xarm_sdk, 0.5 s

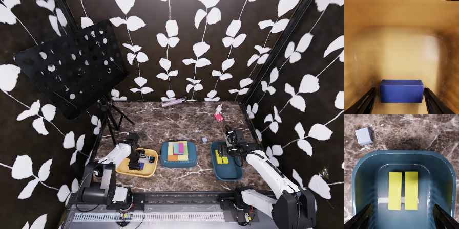R 248 -270 95, 36 3 -93, 0 -100 -3, 85. L 204 252 19, -2 -20 -98, -99 13 0, 74. Camera -101 71 899, 62 -2 -78, -1 -100 2
right.set_servo_cartesian([248.3, -270.0, 94.6, -178.4, -21.1, -0.6])
right.set_gripper_position(764)
left.set_servo_cartesian([203.9, 252.3, 18.7, -179.8, -11.4, -97.6])
left.set_gripper_position(670)

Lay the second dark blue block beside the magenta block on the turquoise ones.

right.set_servo_cartesian([248.2, -270.1, 94.4, -178.4, -21.1, -0.5])
left.set_servo_cartesian([204.0, 251.4, 25.5, -179.2, -11.8, -97.7])
left.set_gripper_position(476)
